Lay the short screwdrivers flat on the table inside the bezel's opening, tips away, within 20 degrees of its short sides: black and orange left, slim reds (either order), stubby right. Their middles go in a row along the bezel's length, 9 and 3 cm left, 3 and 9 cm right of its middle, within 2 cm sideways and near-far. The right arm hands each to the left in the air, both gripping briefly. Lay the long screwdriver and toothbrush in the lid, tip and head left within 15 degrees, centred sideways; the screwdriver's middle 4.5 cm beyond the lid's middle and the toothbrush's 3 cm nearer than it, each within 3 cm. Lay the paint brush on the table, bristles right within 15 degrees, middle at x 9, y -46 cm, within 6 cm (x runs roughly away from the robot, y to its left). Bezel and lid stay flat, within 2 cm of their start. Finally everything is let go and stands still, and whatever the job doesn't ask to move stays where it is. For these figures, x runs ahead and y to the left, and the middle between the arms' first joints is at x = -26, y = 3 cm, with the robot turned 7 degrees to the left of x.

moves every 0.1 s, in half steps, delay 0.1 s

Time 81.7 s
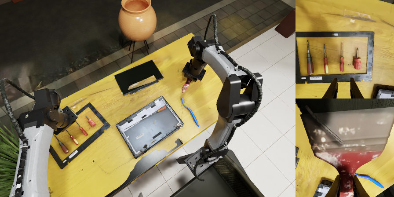C566 R563676354499600498578500437022 L412664298483595524571495570022

R609540494505582498490
R574556505512570499490
R549564515514558499490
R522562518511538497490
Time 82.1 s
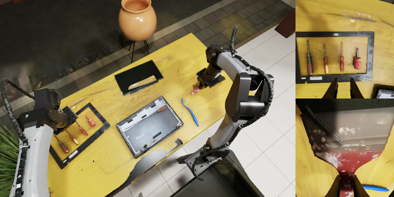C566 R576688352498600498552499414022 L412664298483595524571495570022

R506558523508522498490
R502546522504512497490
R502536513499508497490
R501518507
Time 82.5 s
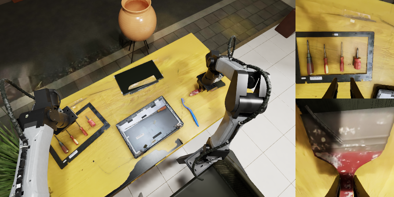C566 R577695354498600498547499412022 L412664298483595524571495570022

R500504504
R501498503
R501496503
R501496503
